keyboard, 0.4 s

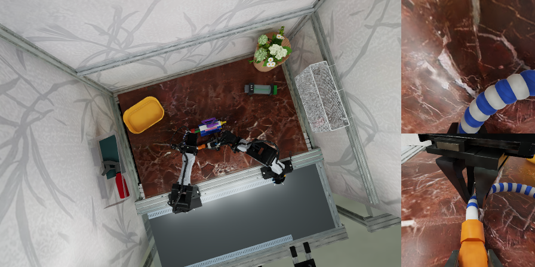R 22 1342 -13, -93 25 -27, -28 -4 96, 26. L -67 1341 -32, -4 100 3, 18 -2 98, 15. Camera 1378, 0 100 5, 100 0 0

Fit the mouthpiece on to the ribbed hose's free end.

R> d5 f3 w1 k1 q1 z15 L> a9 f1 s6 k1 q2 j1 x15
